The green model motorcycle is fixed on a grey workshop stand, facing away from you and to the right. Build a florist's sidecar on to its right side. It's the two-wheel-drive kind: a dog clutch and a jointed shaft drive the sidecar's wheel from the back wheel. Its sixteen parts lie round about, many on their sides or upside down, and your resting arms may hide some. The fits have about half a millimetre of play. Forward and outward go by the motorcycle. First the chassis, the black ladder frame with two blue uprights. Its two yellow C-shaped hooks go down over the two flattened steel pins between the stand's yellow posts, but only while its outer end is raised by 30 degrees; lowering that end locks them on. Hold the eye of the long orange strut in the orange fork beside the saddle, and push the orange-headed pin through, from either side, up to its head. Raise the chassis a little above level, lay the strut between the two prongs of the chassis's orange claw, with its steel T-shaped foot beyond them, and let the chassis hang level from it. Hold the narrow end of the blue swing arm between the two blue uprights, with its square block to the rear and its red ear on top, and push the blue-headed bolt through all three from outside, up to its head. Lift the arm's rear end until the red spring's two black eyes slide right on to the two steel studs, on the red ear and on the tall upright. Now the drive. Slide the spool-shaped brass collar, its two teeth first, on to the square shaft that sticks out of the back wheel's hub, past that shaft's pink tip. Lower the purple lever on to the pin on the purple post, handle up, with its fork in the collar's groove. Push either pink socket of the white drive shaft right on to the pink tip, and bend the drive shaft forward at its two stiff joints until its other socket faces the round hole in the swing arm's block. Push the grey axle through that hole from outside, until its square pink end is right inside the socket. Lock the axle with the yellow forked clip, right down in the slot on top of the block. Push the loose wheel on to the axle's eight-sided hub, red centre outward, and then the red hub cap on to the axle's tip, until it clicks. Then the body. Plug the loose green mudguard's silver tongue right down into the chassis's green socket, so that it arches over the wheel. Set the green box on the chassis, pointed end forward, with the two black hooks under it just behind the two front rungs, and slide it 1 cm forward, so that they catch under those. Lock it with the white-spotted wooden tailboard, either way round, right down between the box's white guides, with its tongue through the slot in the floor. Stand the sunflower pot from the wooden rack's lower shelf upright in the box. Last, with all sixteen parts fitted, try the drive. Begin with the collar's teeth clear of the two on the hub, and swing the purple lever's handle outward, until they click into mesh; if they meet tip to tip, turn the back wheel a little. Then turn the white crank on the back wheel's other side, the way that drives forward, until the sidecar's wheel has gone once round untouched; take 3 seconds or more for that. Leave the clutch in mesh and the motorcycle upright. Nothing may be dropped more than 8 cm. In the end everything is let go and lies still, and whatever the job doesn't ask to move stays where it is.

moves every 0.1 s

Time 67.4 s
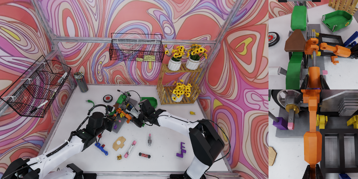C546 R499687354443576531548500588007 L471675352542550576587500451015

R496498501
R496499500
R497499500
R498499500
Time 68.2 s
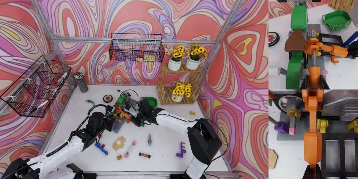C546 R497686355443576531548501588007 L471675352542550576587500451015

R499499501
R501500500
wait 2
R499500501
R497500502499500499493
R495499503
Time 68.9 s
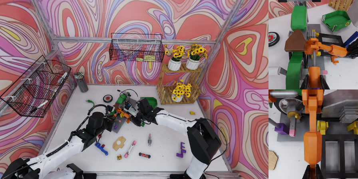C546 R496686355443576531548501588007 L471675352542550576587500451015

R493497504
R495497503
R497498502
hold
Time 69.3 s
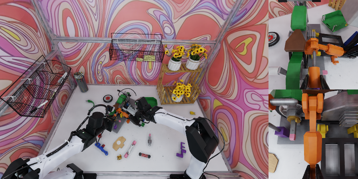C546 R495685356443576530548501588007 L471675352542550576587500451015

hold
hold
R500499500
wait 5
R500498500 L501500501498500500490
R500497500 L502501503497499501490
R500497500 L502501503497499501490
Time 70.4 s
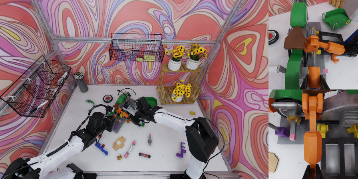C546 R495685356443577530548501588007 L471677352541552575588500452015

R500497500 L502498504
R500498500 L502493505
R500498500 L502491505
R500498500 L502490505
